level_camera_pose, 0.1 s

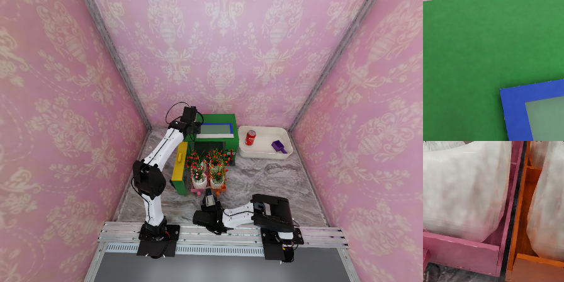R -17 844 278, -18 47 86, 98 -2 21, 31. L -101 631 618, 10 68 72, 99 0 -13, 0. Camera 889, 0 78 63, 100 0 0
R496711319482547586598498521031 L475658405510568572599500487000

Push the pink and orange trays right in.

R496711325482547586598498521030 L475661404510569572599500486000
